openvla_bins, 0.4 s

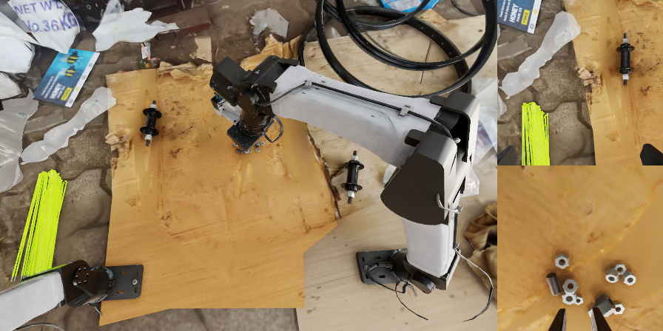R -6 -70 556, -13 25 96, 66 -70 27, 21. L -413 -84 285, -5 -16 99, 100 -5 4, 95. Camera 547, 1 -35 -94

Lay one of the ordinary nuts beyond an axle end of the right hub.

114 126 133 131 124 129 55 128 128 128 128 128 128 255
